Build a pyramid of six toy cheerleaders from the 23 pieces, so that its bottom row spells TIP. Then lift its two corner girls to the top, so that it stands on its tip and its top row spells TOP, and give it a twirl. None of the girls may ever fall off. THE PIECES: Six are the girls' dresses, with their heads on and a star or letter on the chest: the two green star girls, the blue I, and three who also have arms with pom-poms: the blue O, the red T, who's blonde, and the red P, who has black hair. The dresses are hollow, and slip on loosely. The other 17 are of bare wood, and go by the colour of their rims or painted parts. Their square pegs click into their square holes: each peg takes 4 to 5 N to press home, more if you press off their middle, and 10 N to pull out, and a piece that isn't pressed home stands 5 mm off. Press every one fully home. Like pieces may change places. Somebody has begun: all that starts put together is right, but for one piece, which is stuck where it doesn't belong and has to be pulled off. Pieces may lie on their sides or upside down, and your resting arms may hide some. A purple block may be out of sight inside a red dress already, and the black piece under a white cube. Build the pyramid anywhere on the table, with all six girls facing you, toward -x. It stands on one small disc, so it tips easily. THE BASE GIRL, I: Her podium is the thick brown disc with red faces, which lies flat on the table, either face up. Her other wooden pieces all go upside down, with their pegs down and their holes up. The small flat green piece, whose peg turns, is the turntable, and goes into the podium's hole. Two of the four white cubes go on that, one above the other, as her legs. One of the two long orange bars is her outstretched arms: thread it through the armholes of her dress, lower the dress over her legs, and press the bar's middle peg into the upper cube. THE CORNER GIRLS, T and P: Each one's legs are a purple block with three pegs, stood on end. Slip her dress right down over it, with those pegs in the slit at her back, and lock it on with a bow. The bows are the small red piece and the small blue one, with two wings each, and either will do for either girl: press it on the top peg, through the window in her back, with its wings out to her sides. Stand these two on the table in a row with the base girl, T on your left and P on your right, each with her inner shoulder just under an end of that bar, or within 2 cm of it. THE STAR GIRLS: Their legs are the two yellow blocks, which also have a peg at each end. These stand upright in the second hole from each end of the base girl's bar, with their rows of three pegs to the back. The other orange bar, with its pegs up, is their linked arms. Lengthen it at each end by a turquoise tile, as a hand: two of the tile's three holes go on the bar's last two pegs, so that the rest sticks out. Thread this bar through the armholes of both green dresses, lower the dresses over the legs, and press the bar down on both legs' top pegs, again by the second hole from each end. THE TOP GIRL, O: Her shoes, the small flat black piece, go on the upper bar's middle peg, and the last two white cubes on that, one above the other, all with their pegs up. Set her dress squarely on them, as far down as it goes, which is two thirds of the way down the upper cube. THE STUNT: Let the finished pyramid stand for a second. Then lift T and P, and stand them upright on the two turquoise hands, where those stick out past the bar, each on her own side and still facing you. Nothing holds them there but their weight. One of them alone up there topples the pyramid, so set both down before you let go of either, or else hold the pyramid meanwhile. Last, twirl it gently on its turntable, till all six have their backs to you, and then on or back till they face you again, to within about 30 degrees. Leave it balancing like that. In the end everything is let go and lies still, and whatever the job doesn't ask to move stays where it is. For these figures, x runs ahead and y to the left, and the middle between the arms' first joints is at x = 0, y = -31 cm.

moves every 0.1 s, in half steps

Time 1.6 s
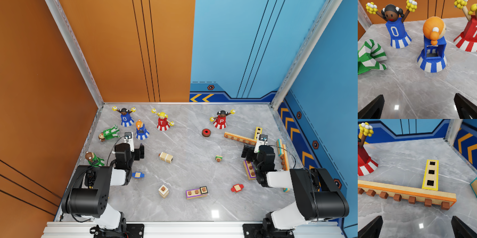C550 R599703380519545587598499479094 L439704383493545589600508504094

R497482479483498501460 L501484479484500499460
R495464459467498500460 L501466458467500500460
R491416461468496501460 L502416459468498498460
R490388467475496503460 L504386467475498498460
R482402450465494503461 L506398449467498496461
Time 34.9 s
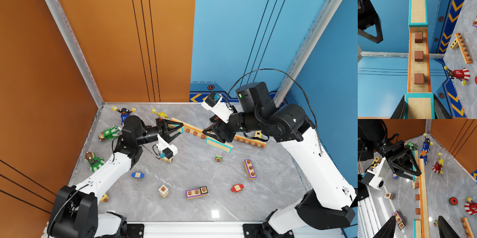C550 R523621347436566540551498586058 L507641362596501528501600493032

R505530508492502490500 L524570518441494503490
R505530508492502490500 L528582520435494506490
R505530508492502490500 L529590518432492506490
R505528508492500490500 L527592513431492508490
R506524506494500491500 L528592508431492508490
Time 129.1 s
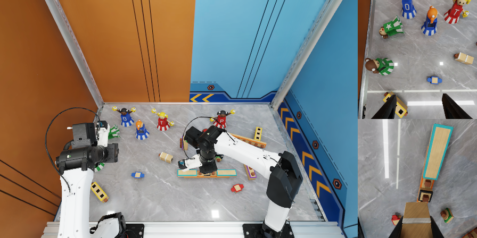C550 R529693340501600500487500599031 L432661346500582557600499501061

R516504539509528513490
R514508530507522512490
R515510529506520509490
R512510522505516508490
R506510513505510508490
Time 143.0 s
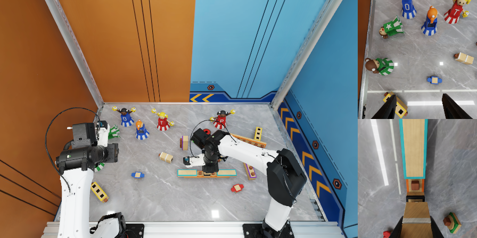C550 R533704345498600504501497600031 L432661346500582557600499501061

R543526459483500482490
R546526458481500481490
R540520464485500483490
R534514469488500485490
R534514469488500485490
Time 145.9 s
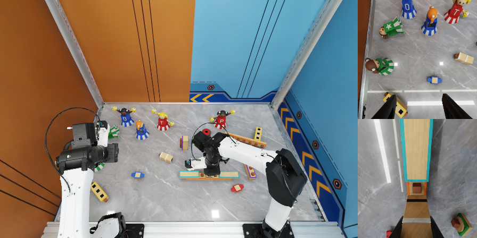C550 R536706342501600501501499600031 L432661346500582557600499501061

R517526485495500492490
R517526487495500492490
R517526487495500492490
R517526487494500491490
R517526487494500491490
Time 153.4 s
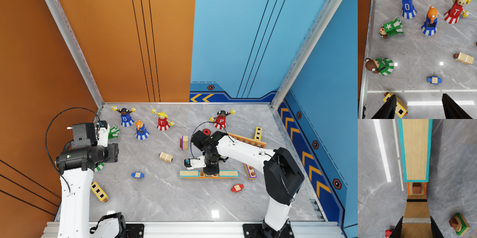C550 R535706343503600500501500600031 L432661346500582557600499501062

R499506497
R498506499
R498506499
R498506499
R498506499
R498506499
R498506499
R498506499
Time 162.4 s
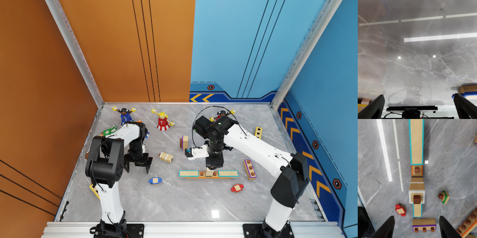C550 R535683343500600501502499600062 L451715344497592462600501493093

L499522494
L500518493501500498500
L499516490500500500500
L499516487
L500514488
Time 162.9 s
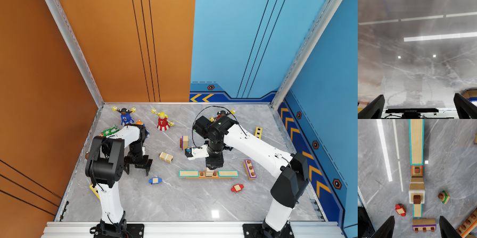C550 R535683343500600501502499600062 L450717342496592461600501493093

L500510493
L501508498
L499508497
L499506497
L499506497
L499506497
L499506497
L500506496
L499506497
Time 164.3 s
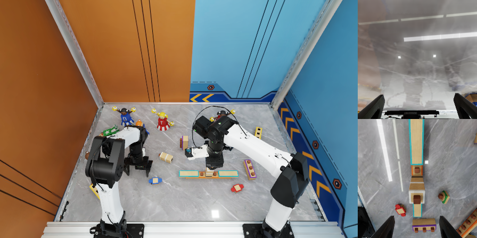C550 R535683343500600501502499600062 L450718342496592461600501493093

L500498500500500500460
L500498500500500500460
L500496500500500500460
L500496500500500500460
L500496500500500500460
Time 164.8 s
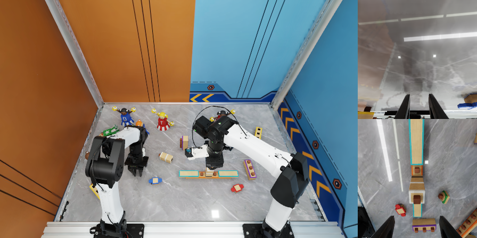C550 R535683343500600501502499600062 L450718342496592461600501493017

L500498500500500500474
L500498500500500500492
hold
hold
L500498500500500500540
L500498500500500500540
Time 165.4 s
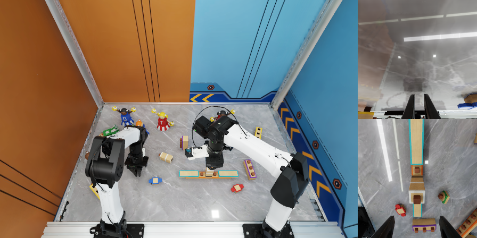C550 R535683343500600501502499600062 L450718342496592461600501493026

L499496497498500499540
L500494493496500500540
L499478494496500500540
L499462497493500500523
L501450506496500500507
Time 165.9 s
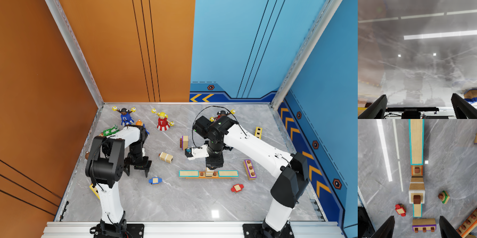C550 R535683343500600501502499600062 L450716341496591460600501493087

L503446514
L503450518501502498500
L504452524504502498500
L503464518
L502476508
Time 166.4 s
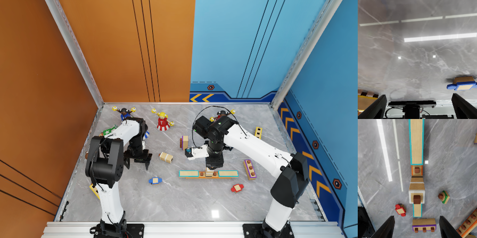C550 R535683343500600501502499600062 L451709346497593462600501493087

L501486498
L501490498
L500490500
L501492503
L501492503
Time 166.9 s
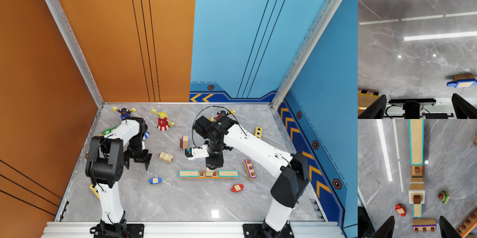C550 R535683343500600501502499600062 L451708346496592461600501493087

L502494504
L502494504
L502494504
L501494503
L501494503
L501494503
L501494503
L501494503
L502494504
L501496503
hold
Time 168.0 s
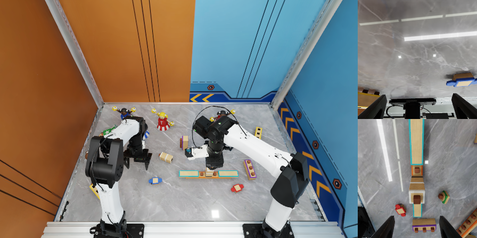C550 R535683343500600501502499600062 L451708346496592461600501493087

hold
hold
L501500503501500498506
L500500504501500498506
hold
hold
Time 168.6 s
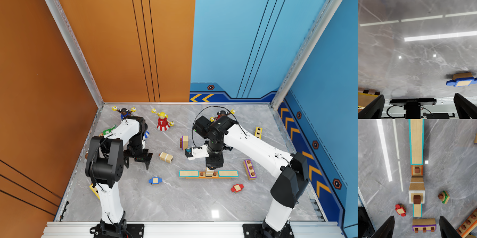C550 R535683343500600501502499600062 L451708346496592462600501492092

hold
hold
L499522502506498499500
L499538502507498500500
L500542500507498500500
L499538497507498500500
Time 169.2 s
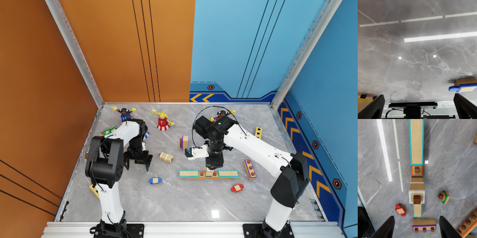C550 R535683343500600501502499600062 L451711346497593463600500492092

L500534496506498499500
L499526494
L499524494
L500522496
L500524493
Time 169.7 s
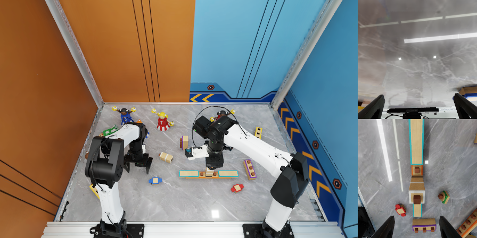C550 R535683343500600501502499600062 L451715344497593463600500492092

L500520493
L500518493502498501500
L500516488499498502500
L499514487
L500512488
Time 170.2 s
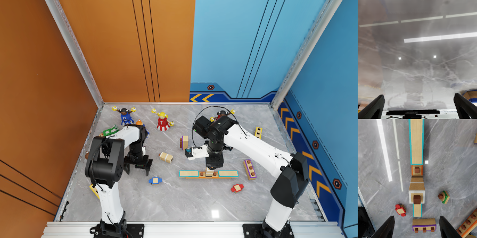C550 R535683343500600501502499600062 L450717343497593462600500492092

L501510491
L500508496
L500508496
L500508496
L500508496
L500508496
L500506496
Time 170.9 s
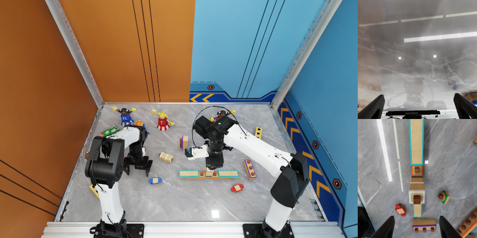C550 R535683343500600501502499600062 L450718342497592462600500492092

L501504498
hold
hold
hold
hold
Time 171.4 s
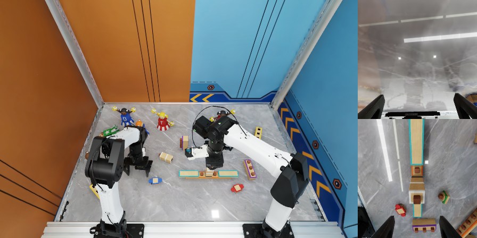C550 R535683343500600501502499600062 L450718342497593462600501492093

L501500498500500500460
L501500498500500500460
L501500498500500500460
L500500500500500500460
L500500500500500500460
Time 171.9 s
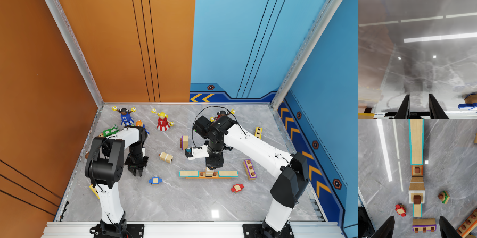C550 R535683343500600501502499600062 L450718342497593463600501493017

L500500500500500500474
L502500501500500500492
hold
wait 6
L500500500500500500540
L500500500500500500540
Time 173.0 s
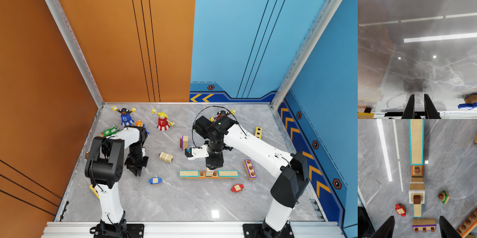C550 R535683343500600501502499600062 L450718342497593463600501493026

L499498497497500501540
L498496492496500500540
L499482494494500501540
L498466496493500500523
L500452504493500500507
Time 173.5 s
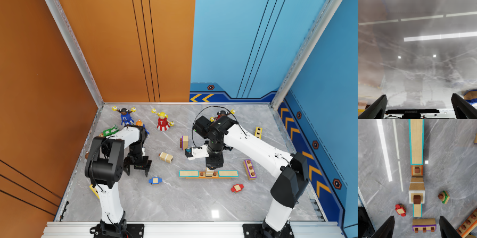C550 R535683343500600501502499600062 L450716342496592462600501493087

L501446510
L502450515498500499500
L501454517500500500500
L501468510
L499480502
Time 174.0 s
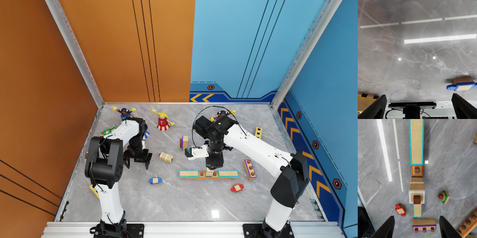C550 R535683343500600501502499600062 L451709347497593464600501493087

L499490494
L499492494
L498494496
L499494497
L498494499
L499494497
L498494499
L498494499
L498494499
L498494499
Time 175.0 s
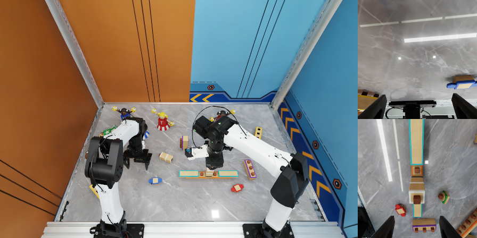C550 R535683343500600501502499600062 L451709346497593463600501493087

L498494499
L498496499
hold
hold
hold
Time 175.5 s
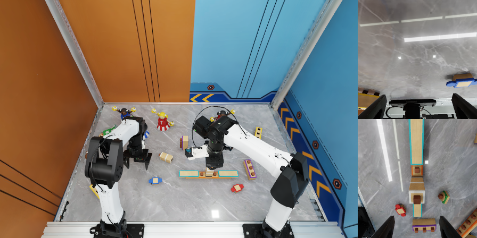C550 R535683343500600501502499600062 L451708346497593463600501493087

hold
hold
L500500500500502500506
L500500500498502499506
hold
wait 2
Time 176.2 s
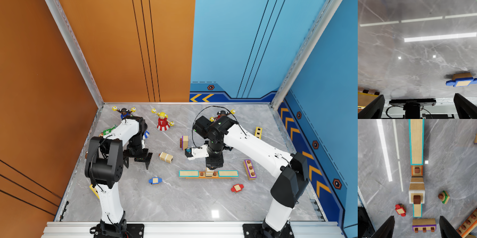C550 R535683343500600501502499600062 L451707346497593463600501493092

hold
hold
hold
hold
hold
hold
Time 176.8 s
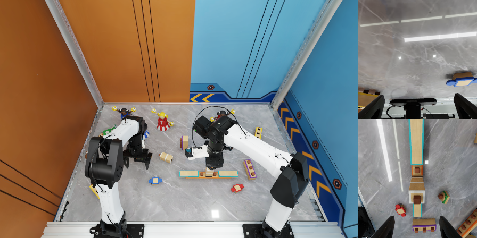C550 R535683343500600501502499600062 L451707346497593462600500492092

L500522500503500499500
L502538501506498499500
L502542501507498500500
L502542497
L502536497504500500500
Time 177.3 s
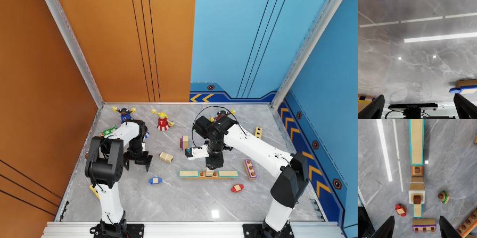C550 R535683343500600501502499600062 L451712345497593463600500492092

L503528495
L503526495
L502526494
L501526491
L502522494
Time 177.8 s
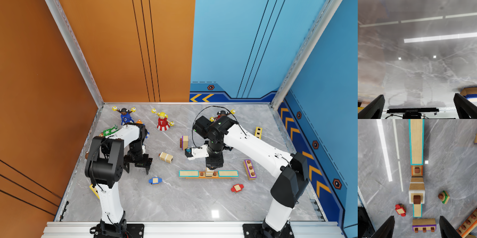C550 R535683343500600501502499600062 L450716344497593463600500492092

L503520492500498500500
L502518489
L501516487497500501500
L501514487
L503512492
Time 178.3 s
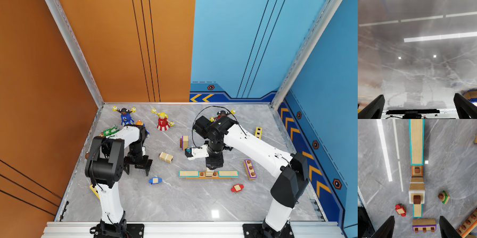C550 R535683343500600501502499600062 L450717343497592462600500492093

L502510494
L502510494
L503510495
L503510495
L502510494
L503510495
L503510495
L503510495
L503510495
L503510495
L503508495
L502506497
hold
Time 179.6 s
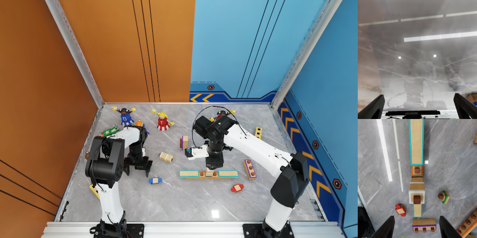C550 R535683343500600501502499600062 L450718342496592462600500492093

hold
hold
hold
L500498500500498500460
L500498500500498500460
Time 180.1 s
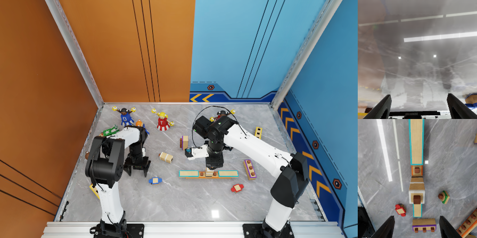C550 R535683343500600501502499600062 L450719342497592462600500492064

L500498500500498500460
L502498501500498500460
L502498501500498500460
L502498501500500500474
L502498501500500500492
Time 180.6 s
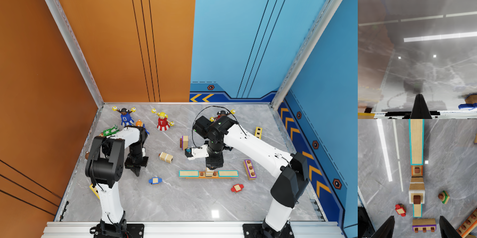C550 R535683343500600501502499600062 L450719342497592462600501492000

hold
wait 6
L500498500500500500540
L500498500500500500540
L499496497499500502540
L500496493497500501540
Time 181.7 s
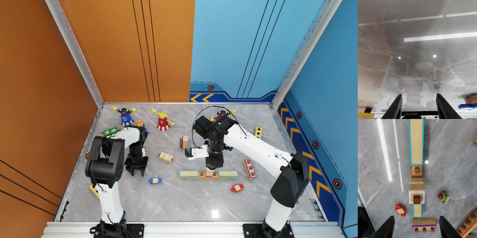C550 R535683343500600501502499600062 L450719342497592462600501493046

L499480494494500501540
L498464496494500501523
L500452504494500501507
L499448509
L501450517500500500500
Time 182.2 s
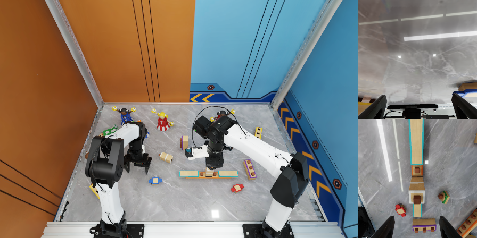C550 R535683343500600501502499600062 L450714343496592461600501493087

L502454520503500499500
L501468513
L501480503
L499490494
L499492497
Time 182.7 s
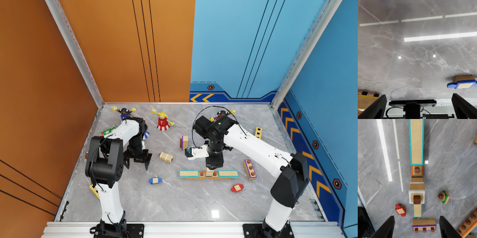C550 R535683343500600501502499600062 L451709346497592462600501493087

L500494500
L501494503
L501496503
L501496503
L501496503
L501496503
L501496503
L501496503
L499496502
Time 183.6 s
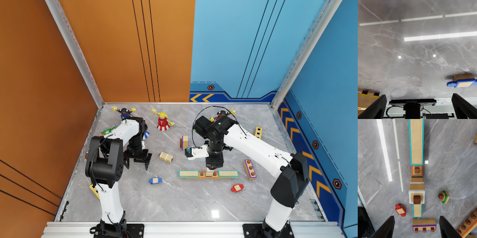C550 R535683343500600501502499600062 L451708346497592462600501493087

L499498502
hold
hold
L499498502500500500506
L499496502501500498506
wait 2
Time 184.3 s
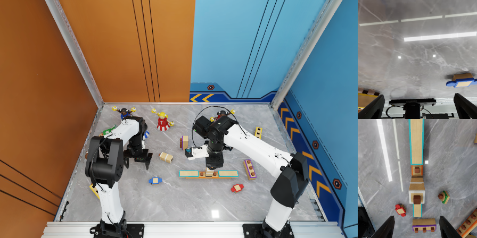C550 R535683343500600501502499600062 L451708346497592462600500493092

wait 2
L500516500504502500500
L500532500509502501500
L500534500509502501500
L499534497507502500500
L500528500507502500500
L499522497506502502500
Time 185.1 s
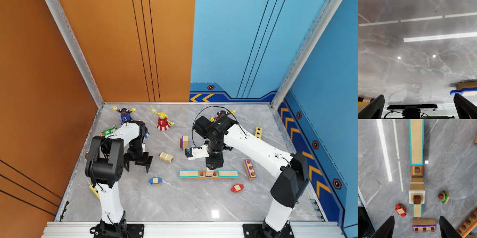C550 R535683343500600501502499600062 L451713345497593462600500493092

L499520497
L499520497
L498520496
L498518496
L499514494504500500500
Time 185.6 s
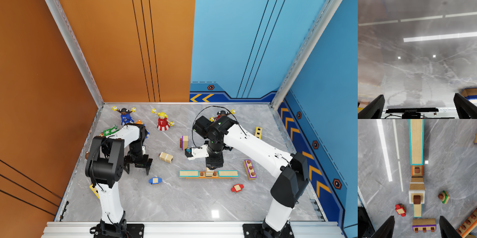C550 R535683343500600501502499600062 L451716343497592462600500493092

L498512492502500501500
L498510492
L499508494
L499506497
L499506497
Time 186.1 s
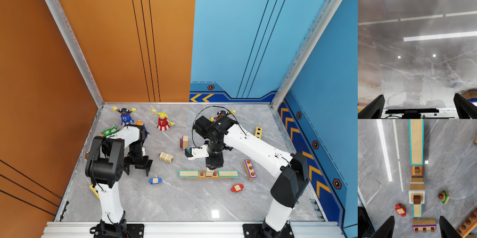C550 R535683343500600501502499600062 L450717342497592461600500493092

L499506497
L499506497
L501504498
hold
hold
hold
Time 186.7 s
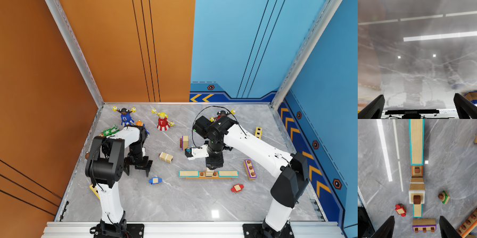C550 R535683343500600501502499600062 L450718342497592461600500493092

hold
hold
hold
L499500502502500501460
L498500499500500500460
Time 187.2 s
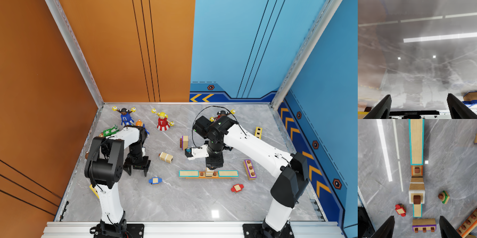C550 R535683343500600501502499600062 L450718342497593463600500493064

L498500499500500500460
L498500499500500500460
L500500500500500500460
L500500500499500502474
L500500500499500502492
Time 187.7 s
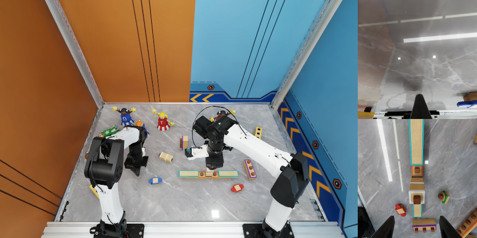C550 R535683343500600501502499600062 L450718342497593463600500493000

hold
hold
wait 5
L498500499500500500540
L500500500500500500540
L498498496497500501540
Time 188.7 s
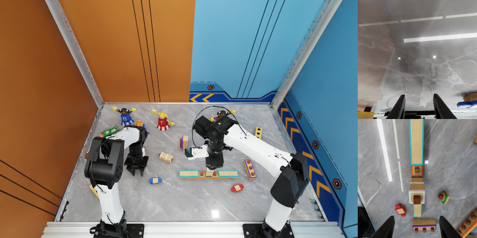C550 R535683343500600501502499600062 L450718342497593463600501493042

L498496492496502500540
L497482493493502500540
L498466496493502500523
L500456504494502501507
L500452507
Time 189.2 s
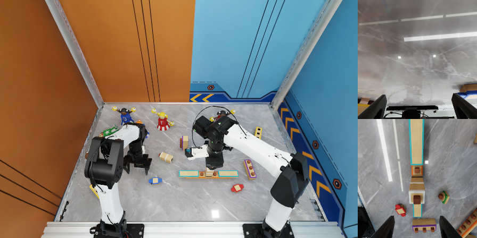C550 R535683343500600501502499600062 L451714343496592462600501493087

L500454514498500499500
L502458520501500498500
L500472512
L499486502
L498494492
